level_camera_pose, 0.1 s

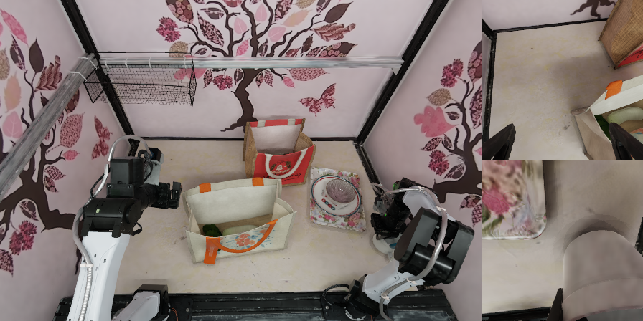R 506 827 340, 0 99 -15, 99 -3 -16, 7. L -217 588 385, 11 70 71, 99 0 -14, 95. Camera 896, 1 77 64, 100 -2 0
R626707335500599485599497484007 L446647346511570571599500486095

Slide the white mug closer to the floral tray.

R618708332498599484598499481000 L446647346511570571599500486096
